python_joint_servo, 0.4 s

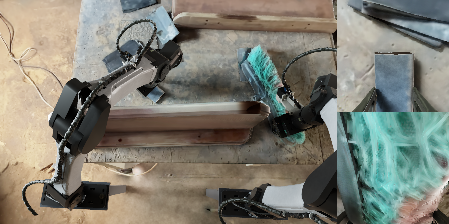R joints -24 95 57 -52 0 -46, 247 -392 31, 0 0 -100, 36 -93 0, 87. L joints -34 127 96 -57 -21 -86, 383 89 16, 21 28 -94, 78 -62 -1, 51. Camera 52 -12 808, 28 1 -96, 5 -100 0
right.servo_j([-0.421, 1.661, 0.988, -0.905, 0.003, -0.797])
right.gripper.move(0.087)
left.servo_j([-0.601, 2.217, 1.668, -1.003, -0.359, -1.493])
left.gripper.move(0.051)

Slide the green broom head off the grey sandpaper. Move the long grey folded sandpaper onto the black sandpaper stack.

right.servo_j([-0.425, 1.626, 1.058, -1.009, 0.005, -0.781])
right.gripper.move(0.046)
left.servo_j([-0.490, 2.091, 1.682, -1.028, -0.348, -1.183])
left.gripper.move(0.009)
